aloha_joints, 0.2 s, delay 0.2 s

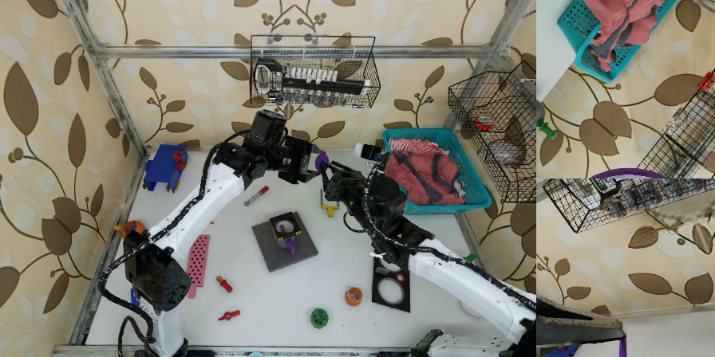R joints 36 74 55 15 12 29, 375 -80 333, 91 41 -6, 33 -81 -48, 29. L joints -34 106 111 -39 29 -102, 388 -54 330, 34 -80 -49, 62 -20 76, 46. Camera -120 54 893, 63 2 -78, 1 -100 -2
[-0.593, 1.856, 1.935, -0.680, 0.502, -1.785, 0.49, 0.627, 1.286, 0.958, 0.260, 0.204, 0.504, 0.31]

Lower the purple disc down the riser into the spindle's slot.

[-0.593, 1.856, 1.934, -0.680, 0.499, -1.786, 0.00, 0.630, 1.286, 0.960, 0.251, 0.202, 0.508, 0.00]
